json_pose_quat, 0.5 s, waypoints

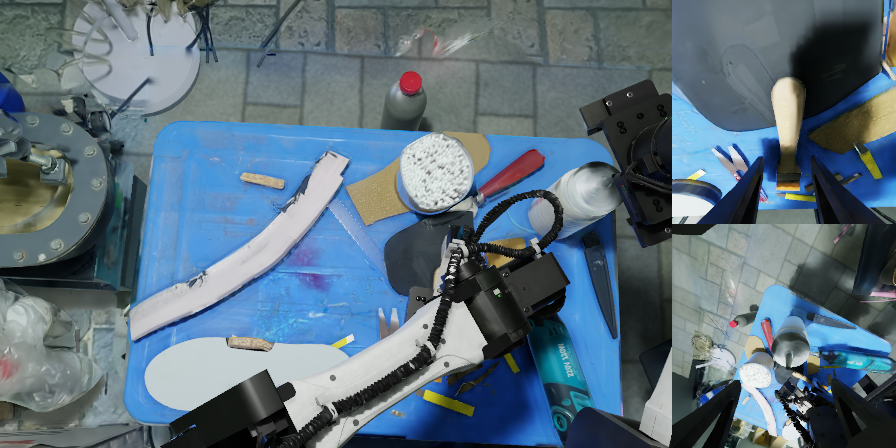R 402 -306 220, 14 -3 -99, -88 -45 -11, 94. L 246 -160 20, -1 2 -100, -10 -100 -2, 47. Camera 204 -33 826, 20 1 -98, 7 -100 0
{"right": {"position": [0.402, -0.306, 0.220], "rotation": [0.024, -0.849, 0.523, -0.067], "gripper": 0.094}, "left": {"position": [0.246, -0.160, 0.020], "rotation": [0.009, -0.999, 0.048, 0.005], "gripper": 0.047}}

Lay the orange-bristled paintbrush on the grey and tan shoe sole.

{"right": {"position": [0.402, -0.305, 0.221], "rotation": [0.025, -0.850, 0.521, -0.070]}, "left": {"position": [0.248, -0.162, 0.014], "rotation": [0.003, -0.999, 0.048, 0.003], "gripper": 0.037}}
